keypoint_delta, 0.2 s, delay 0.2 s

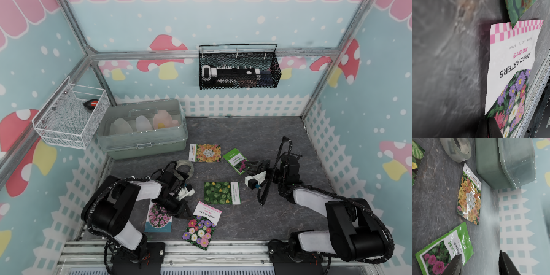R 186 751 433, -78 33 53, -5 -88 47, 33. L -70 868 253, 70 65 -29, 59 -76 -27, 3. Camera 881, 0 78 63, 100 0 0

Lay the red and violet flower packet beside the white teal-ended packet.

R500500500500503498500495502 L496474487493509501497501498
